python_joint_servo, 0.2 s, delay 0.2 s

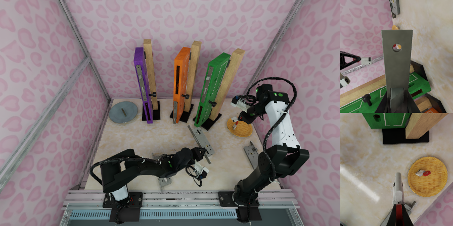R joints -12 98 107 -83 -14 -54, 357 -339 246, 29 18 -94, 68 -73 7, 6. L joints -67 97 43 37 -10 105, 212 -124 148, 52 -80 -30, 9 41 -91, 20. Camera -111 59 883, 63 0 -78, -1 -100 0
right.servo_j([-0.208, 1.713, 1.860, -1.447, -0.240, -0.938])
right.gripper.move(0.006)
left.servo_j([-1.172, 1.693, 0.755, 0.642, -0.170, 1.832])
left.gripper.move(0.020)

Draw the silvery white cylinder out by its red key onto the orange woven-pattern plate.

right.servo_j([-0.346, 2.168, 2.201, -1.532, -0.021, -1.066])
right.gripper.move(0.000)
left.gripper.move(0.000)
